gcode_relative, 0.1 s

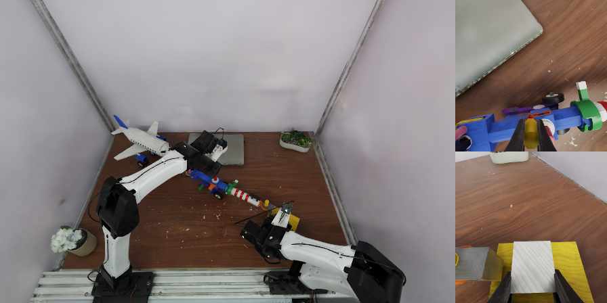R 202 -266 83, 74 -43 -53, -50 -87 0, 40. L 394 -8 150, 39 -31 -87, -64 -77 -1, 14. Camera -120 -53 896, 63 -1 -78, -1 -100 1

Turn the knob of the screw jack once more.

T1 G91 G1 X0.0 Y0.0 Z0.0 A0.0 B0.0 C0.0 S26.4
T2 G91 G1 X-0.6 Y-1.1 Z0.0 A0.0 B0.0 C0.0 S11.7
